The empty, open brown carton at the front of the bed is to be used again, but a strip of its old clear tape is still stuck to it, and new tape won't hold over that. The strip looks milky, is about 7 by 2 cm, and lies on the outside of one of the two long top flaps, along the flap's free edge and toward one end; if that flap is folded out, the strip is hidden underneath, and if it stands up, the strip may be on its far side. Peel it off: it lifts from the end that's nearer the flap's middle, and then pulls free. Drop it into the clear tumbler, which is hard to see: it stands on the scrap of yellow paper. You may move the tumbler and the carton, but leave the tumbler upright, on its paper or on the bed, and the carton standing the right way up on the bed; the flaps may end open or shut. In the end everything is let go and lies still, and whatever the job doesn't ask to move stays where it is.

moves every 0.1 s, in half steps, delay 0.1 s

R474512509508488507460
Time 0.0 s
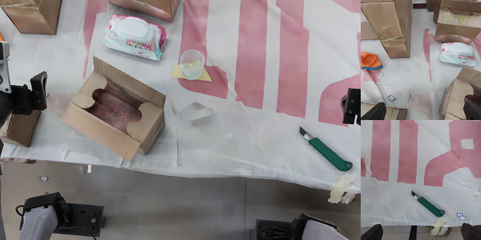C573 R598669312508586550599497489092 L421672328504553585600500495092

R446522517515476516460
R423530526523464522474
R408516534535456524494
R402506540542454525500
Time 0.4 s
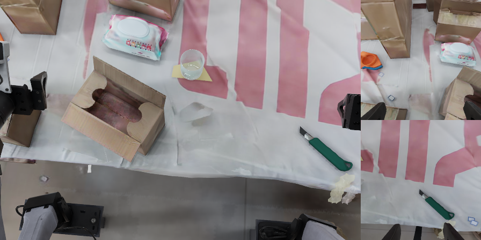C573 R592676312498586550600505497049 L421672328504553585600500495092

R401502545545452528500
R403500546545452528500
R402500547545452528500
R400498546545452528500
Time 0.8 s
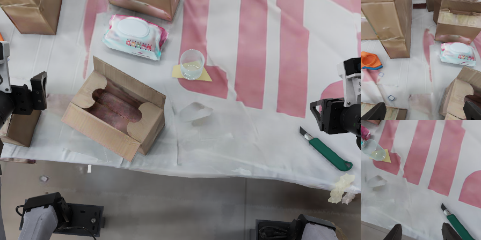C573 R579683316476578558597518517048 L421672328504553585600500495092

R398494542546450529500
R400490540548452530500
R400488540548452530500
R399486538551450530500
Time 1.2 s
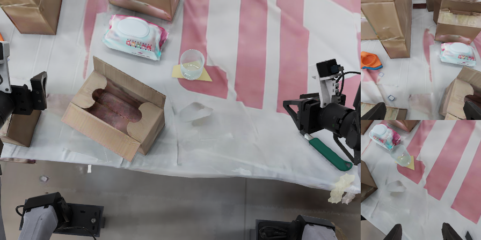C573 R566689320453565560588527539048 L421672328504553585600500495092

R401486539549452532500
R429480531540464524500
R433482529536466523500
R438482526533468523500
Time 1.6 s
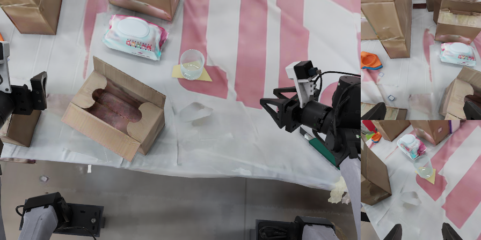C573 R555692324435549558575529559048 L421672328504553585600500495092

R435492521529468522500
R451490514521476518500
R458484509521478515500
R461482509521480515500
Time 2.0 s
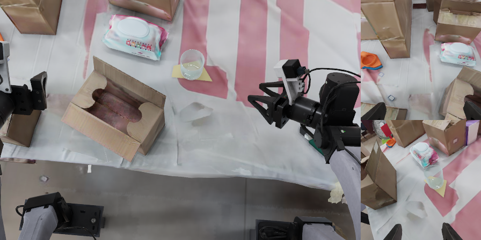C573 R548694326426539554566528570048 L421672328504553585600500495092

R461490506517480514500
R465496504512482513500
R469492502512484513500
R470492501511484512500
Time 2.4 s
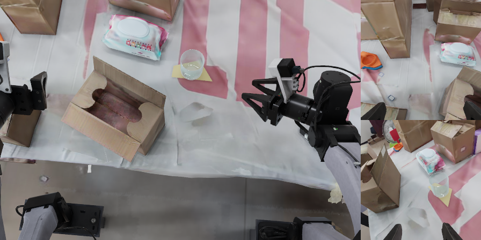C573 R545694328421532552560526575048 L421672328504553585600500495092

R470494501511484512500
R470496501509484511500
R476494498508486509500
R481492494506490508500
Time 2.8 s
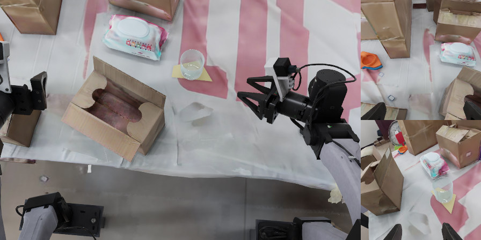C573 R542695329418528549556526579048 L421672328504553585600500495092

R485490493505492507500
R488494492503492505500
R488494492503492505500
R488494492502492504500
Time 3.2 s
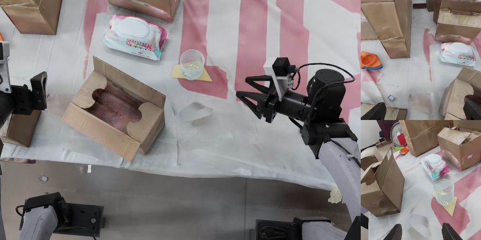C573 R541695329417527549555525580048 L421672328504553585600500495092

R489494491502492504500
R489496491502492504500
R489496491502492504500
R489496491502492504500
R489496491502492504500
R488496492502494504500
R490498494502494504500
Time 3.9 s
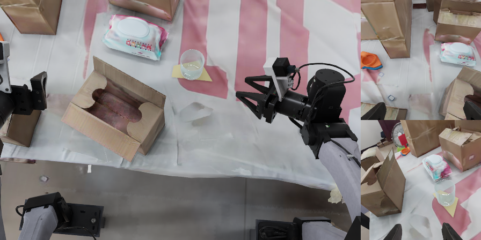C573 R541694329416526548554525580048 L421673328504553585600500495092

R493498496
R497498497
hold
hold
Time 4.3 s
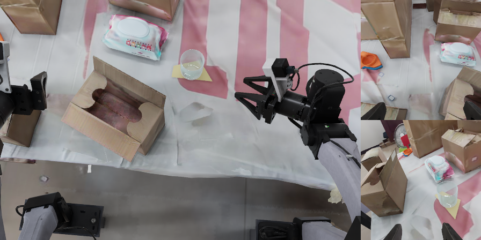C573 R540694328415525547552525582048 L421673328504553585600500495092

R469502487
R443502475
R425502467
R426488473504504498500
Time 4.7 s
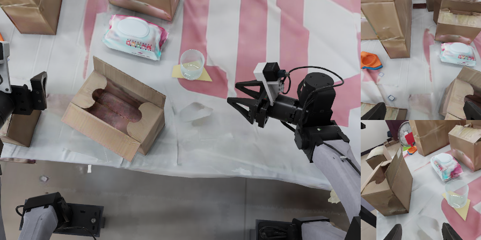C573 R534697325413526542548528583048 L421673328504553585600500495092

R432476481508510499500
R435474484510512501500
R434480485510514501500
R433482490509514502500
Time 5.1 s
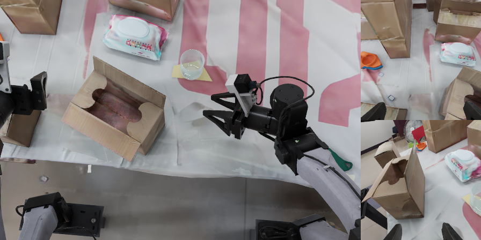C573 R520698318412527538545528585048 L421673328504553585600500495092

R433478495509514502500
R434484512509516502500
R437494528507516501500
R457492537506516502500
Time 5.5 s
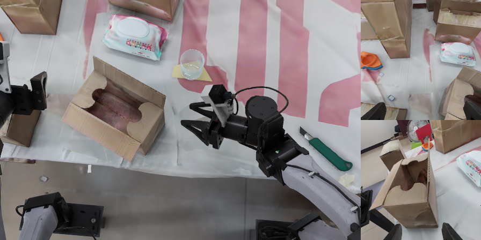C573 R507698312411528537544527586048 L421673328504553585600500495092

R462480547509516505500
R464468551515516507500
R458468549515512507500
R471470541512510508500
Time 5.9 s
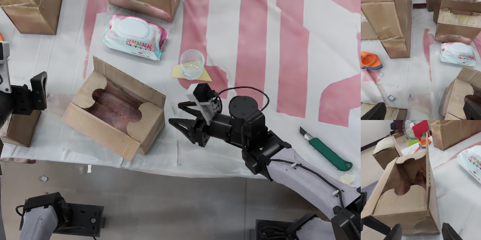C573 R499703316413530539547527584048 L421673328504553585600500495092

R476468537510510506500
R477466536512510508500
R476468535510510506500
R478472531510508506500
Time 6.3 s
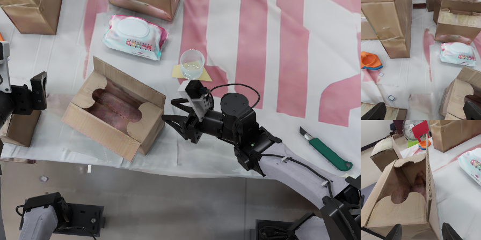C573 R496703318413529540547527584048 L421673328504553585600500495092

R481472531509508505500
R478470531510508506500
R477470530510508506500
R481472528510508506500
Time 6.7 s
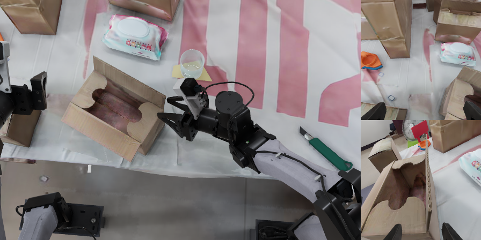C573 R494703319413529540547527584048 L421673328504553585600500495092

R488470526509508505500
R492468525509510505500
R493468523508508507500
R495470522508508507500
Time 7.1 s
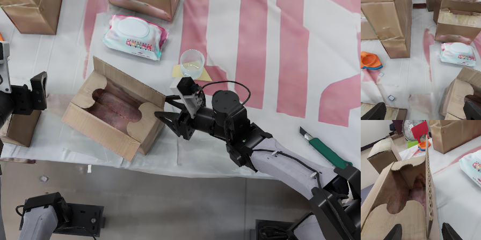C573 R493704320413529540547526584048 L421673328504553585600500495092

R496470520508508507500
R496472520509508505500
R496472520509508505500
R496472520509508505500
R496472520509508505500
R496472520509508505500
R496472520509506505500
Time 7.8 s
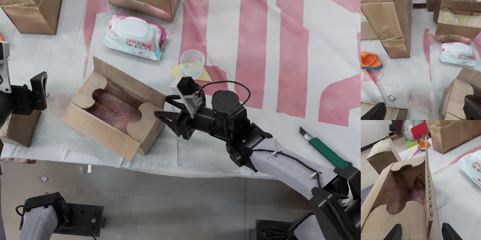C573 R493703320413529541548526584048 L421673328504553585600500495092

R496474517509506505500
R497480513505504504500
R498488509
R496490507
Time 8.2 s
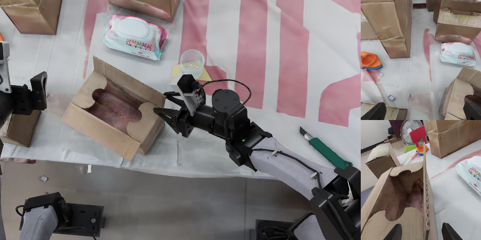C573 R492701321414526543549525584048 L421673328504553585600500495092

R496490507
R498492506
R498492506
R498494506
R498494506
R498494506
R498494506
R498494506
R498494506
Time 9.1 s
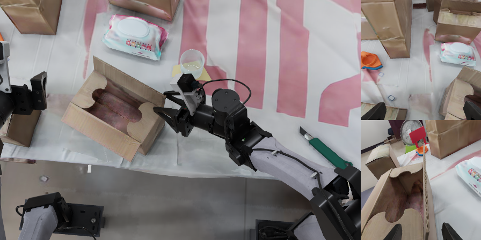C573 R492701322414526543549525583048 L421673328504553585600500495092

R499496504
hold
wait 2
R505496504499502502495 L514502499494486495495
R508494507499502502495 L528506501487472491495
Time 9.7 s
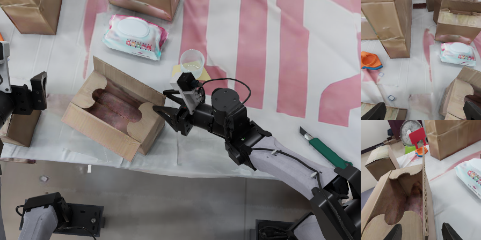C573 R492700322414526544550525583047 L421673328504553585600500496091

R508494507499502502494 L541508498482460487494
R506494505499502502494 L534504497480446486494
R505494504499500502494 L527498497483436486494
R505494504500500500494 L525496495483430486494
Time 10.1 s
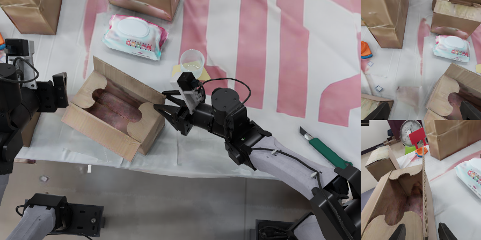C573 R492700322414525544550526583039 L433677328500562578600495504083

R503494500515500492494 L526504494483426486494
R500496494528500482494 L526510491483424486494
R499496492542502475494 L527512487485426487494
R497496485549500471494 L527514487485426487494
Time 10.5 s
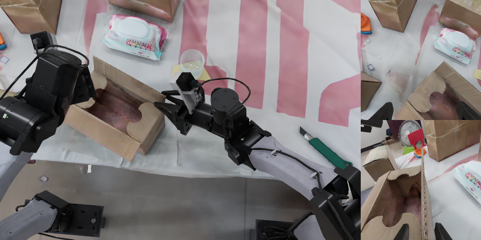C573 R491700323415525546551519584030 L444680329485573567595492530074

R500496484553500469494 L527518487485428487494
R507496485556502469494 L527522484485430487494
R509496484557502467494 L524524481484436489494
R507494480557500467494 L523522480482438490494
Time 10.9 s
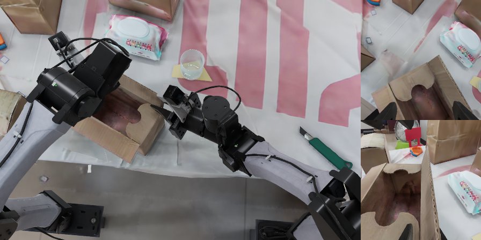C573 R489701321418527551551493586022 L453685329473580553581490557066

R507490480559500469494 L523522480482444490494
R508488481560500470494 L522524477482448490494
R510490482560500470494 L519526474484456489494
R509492484560500470494 L516524475488462487494
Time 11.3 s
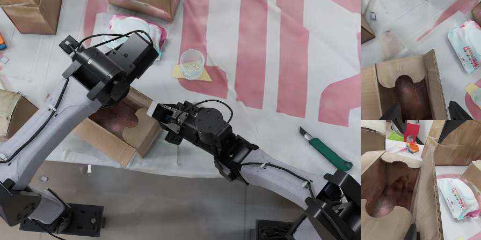C573 R487703318422525557547465581014 L460690329467585540563489577057

R510494485559500469495 L512520474488470490494
R510496488556502472495 L511516478489476491494
R511496493544502477495 L508512481490484497494
R510500495544502477495 L506512481490488499494
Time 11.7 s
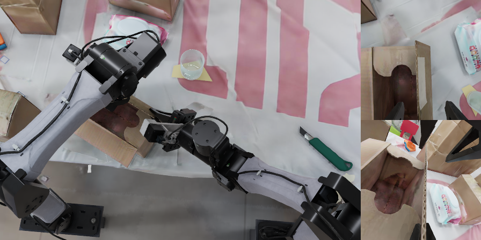C573 R486703315424520562539438568004 L463694328468589532550487585047

R511510493543502474500 L504510483490492502494
R511516493538502477500 L502508483489494504494
R511514496526502482500 L500510484488494505500
R513512498516502487507 L500510484488496505500
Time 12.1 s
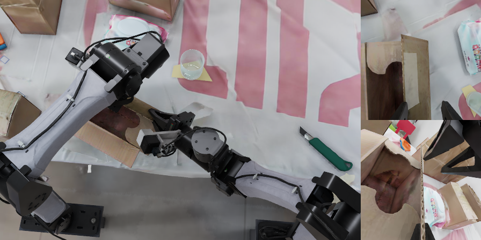C573 R486703314425516565533424556003 L464696328468590530547488587040

R511510496509502492500 L497510482488496508500
R511512496505502494500 L494508482488498508500
R511512496504502495500 L494504482488498508500
R513512498504502495500 L492502482488500508500
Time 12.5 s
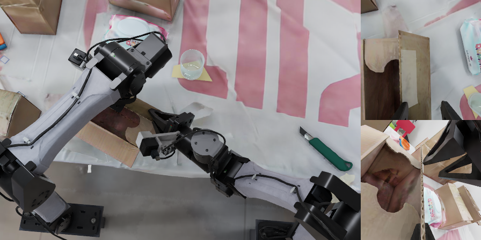C573 R486703314426515565532422554004 L465698328467590529547489588040

R513512498504502495500 L492500482489500507500
R511512496 L492498482491500508500
R511512496 L492498482491500508500
R511512496 L492498482491500508500
R511512496 L492498482491500508500
R511512496 L492498482491500508500
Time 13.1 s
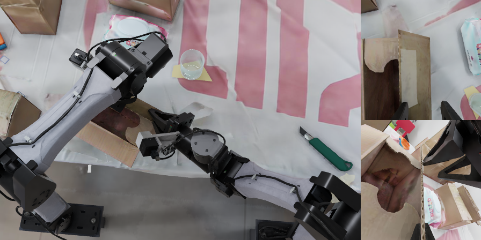C573 R486703314426515565532422554004 L465698328467590528547490588040

R510510498 L492498482491498508500
R506508500 L490500487492498506500
R503506500 L492500491495498503500
R501506498 L495498493
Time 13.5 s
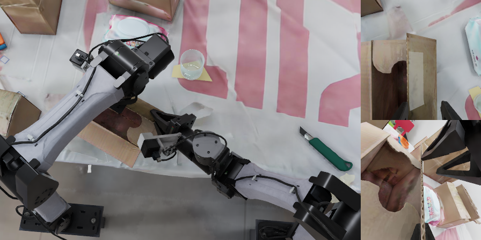C573 R487704314427515566532421552004 L464698327464590525547494588040

R501506498 L497498495
R503506500 L497498495
R501506498 L498498496
R501506498 L498498496
R503506500 L497498497
R503506500 L497498497
R501506498 L498498496
R501506498 L498498496
R503506500 L497498497
R503506500 L497498497
R501506498 L498498496
R501506498 L498498496
R501506498 L498498496
R504508501498498499516 L498498496
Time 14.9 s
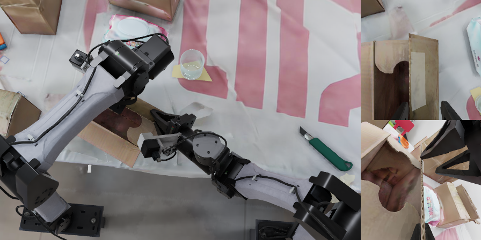C573 R487704314427515566532421552004 L464698326464590525547494588040

R506510505498498499516 L498498496
R522506490498498499511
R536500473
R552492460
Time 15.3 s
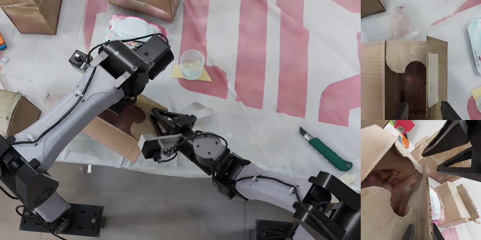C573 R488705313427515566531421552019 L464698326464590524547495588040

R560476454
R565466455
R565470458
R560484464495498496500
